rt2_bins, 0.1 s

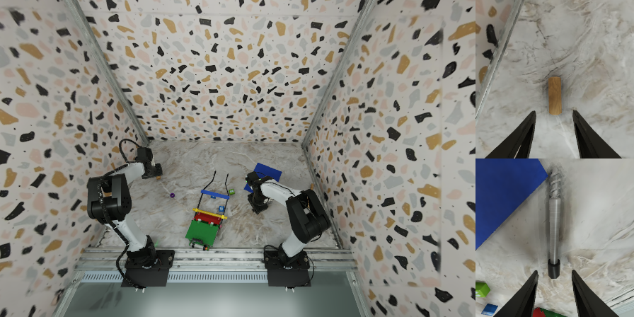R 233 -177 26, -1 4 -100, -89 -46 -1, 49. L 427 396 60, 47 16 -87, 33 -94 0, 53. Camera -133 -52 872, 64 -3 -76, 0 -100 4

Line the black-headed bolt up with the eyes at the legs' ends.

0 128 128 127 128 128 128 123 128 128 128 128 128 128 107
